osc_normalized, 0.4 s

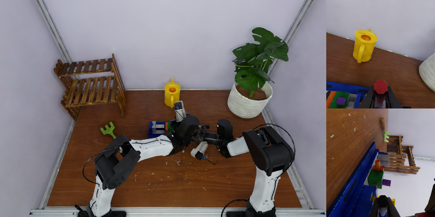R 361 -72 77, 29 93 -24, 2 25 97, 13. L 428 -47 174, 95 -9 -29, 0 -95 32, 16. Camera -108 43 882, 63 1 -78, 0 -100 -1

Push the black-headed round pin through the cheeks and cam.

[-0.002, 0.001, -0.004, 0.000, 0.000, 0.000, 0.77, 0.000, 0.000, 0.000, 0.000, 0.000, 0.000, 0.70]
